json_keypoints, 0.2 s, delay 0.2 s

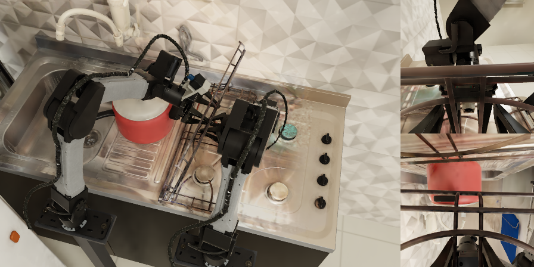R 340 -86 153, 10 95 -30, -99 11 2, 33. L 340 -105 225, -12 -96 -27, -99 12 1, 62. Camera -329 -245 1112, 55 14 -82, 25 -97 0
{"right": {"points": [328.1, -199.7, 189.9, 366.9, -89.1, 152.9, 313.9, -83.0, 153.8]}, "left": {"points": [354.5, 9.8, 257.0, 299.7, -99.9, 224.9, 380.6, -109.8, 224.1]}}

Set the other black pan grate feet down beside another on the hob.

{"right": {"points": [329.8, -199.2, 195.4, 352.4, -86.0, 161.0, 332.5, -83.8, 161.0]}, "left": {"points": [354.6, 22.5, 257.4, 301.1, -87.3, 223.0, 382.9, -95.8, 221.5]}}
